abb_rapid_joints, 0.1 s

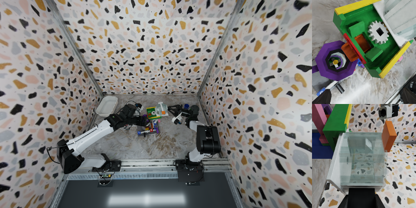R joints -4 91 40 57 -75 -82, 348 -168 252, 32 95 3, 0 -3 100, 32. L joints -43 78 69 -37 9 -30, 256 28 234, 40 -59 -70, -40 -80 45, 93. Camera -138 -48 898, 64 -2 -77, -1 -100 1
T_ROB_R: MoveAbsJ [-3.9,90.9,40.1,57.5,-75.4,-82.3], vmax, fine, tool0;
T_ROB_R: g_MoveTo 32.0;
T_ROB_L: MoveAbsJ [-42.7,77.5,68.6,-37.4,9.2,-29.6], vmax, fine, tool0;
T_ROB_L: g_MoveTo 92.9;

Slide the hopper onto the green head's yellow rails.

T_ROB_R: MoveAbsJ [-2.7,90.6,39.9,57.8,-74.4,-82.1], vmax, fine, tool0;
T_ROB_R: g_MoveTo 0.0;
T_ROB_L: g_MoveTo 94.2;
